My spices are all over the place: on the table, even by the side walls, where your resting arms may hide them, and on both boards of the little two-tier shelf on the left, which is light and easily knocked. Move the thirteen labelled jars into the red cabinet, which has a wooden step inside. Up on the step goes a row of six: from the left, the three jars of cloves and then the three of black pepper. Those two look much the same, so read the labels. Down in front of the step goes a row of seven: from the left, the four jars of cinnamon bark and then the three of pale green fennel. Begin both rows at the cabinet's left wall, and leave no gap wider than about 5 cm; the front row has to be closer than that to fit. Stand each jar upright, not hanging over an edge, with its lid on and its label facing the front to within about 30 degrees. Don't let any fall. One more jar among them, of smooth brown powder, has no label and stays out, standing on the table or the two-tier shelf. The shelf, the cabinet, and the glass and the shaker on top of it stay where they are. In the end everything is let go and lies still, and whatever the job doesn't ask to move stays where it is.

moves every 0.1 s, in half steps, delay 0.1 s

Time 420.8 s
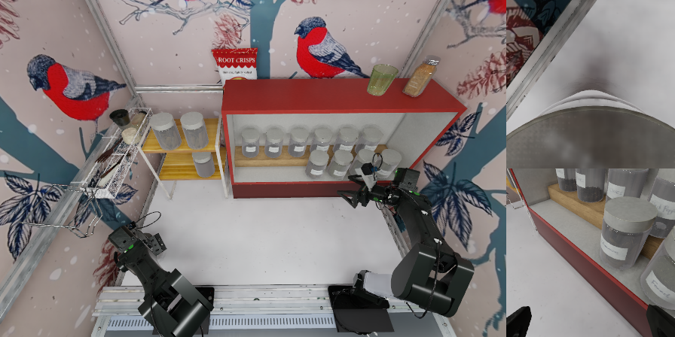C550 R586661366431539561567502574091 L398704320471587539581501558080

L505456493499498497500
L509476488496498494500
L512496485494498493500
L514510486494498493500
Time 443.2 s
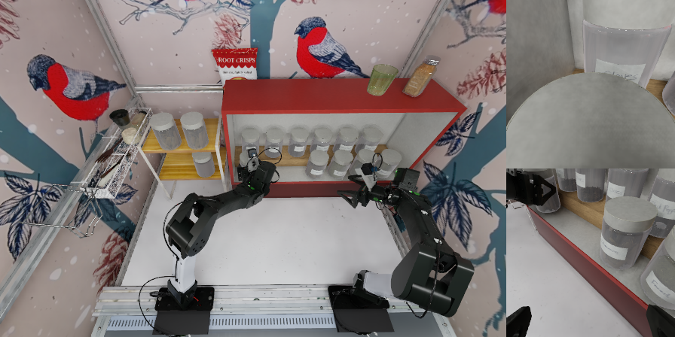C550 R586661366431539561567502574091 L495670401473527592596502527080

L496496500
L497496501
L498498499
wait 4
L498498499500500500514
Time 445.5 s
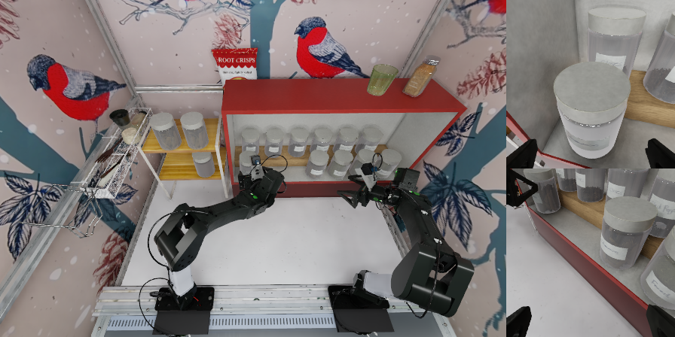C550 R586661366431539561567502574091 L498663385474527593596500527091

L443444458497492503500
L433442469497490503500
L434440476497492503500
L437438479497492503500
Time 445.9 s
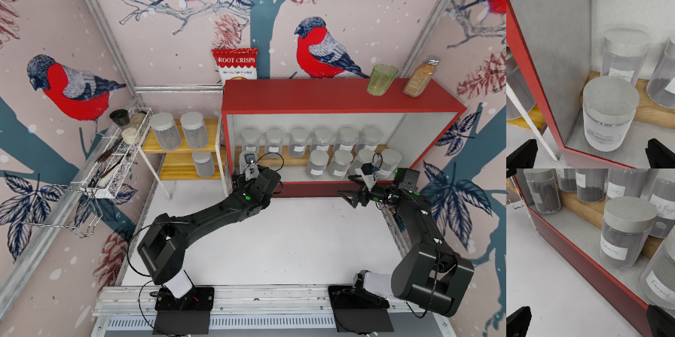C550 R586661366431539561567502574091 L490652379472527592596500529091

L440432478
L442428479
L440428478497498503500
L442434479
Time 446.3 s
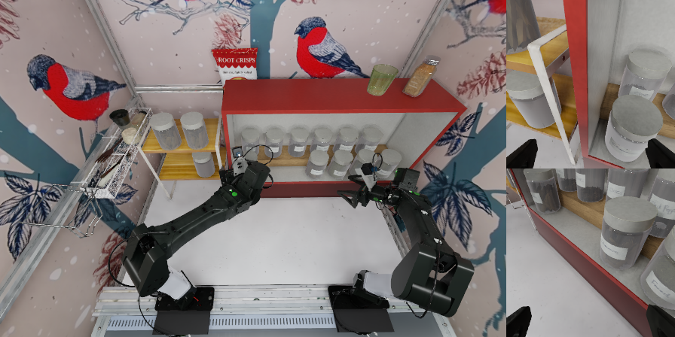C550 R586661366431539561567502574091 L480641376468526591594498533091

L445438480494500504500
L446442483494500504500
L448440486494500504500
L448440486495500502500
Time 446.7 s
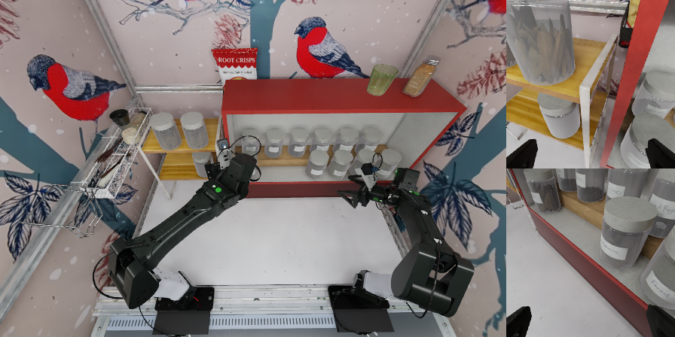C550 R586661366431539561567502574091 L471631374465526590593498536091

L446436489497500503500
L447434492497498501500
L451442509497498503500
L458450524494498504500
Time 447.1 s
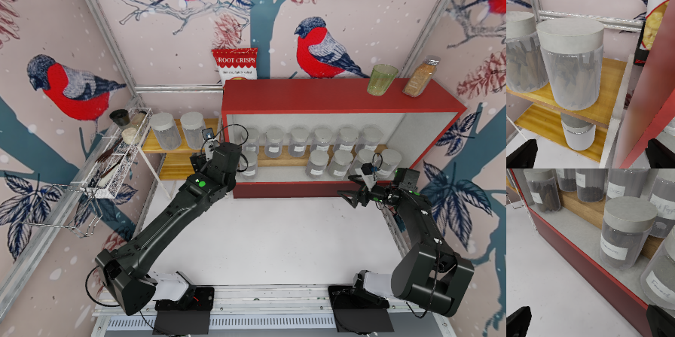C550 R586661366431539561567502574091 L461620374462525589592496540091

L469470529491500505500
L486492529489502506500
L499510525488504508500
L501512520489504506500
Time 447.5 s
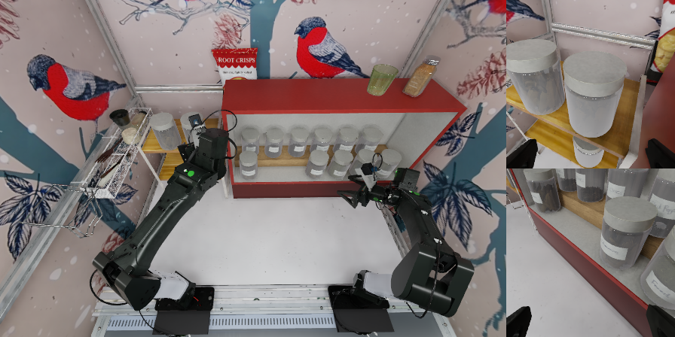C550 R586661366431539561567502574091 L455614378459524588590497543091

L499506519491502505500
L497498518495502502500
L497496518495500502500
L500500515495502502500
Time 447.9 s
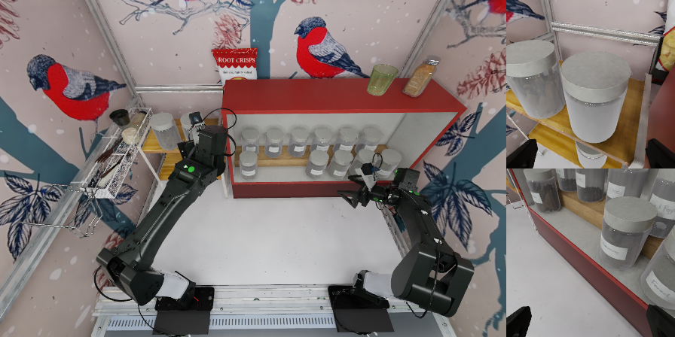C550 R586661366431539561567502574091 L454614380457526587590499544091

L504504512495502502500
L505508509495504502500
L506506507495504502500
L508506507495504502500
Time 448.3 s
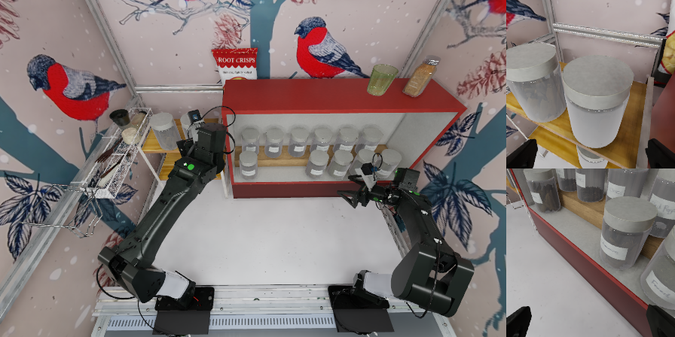C550 R586661366431539561567502574091 L453614381457526586589500545091

L509506506495504502500
L507506505
L506504502
hold
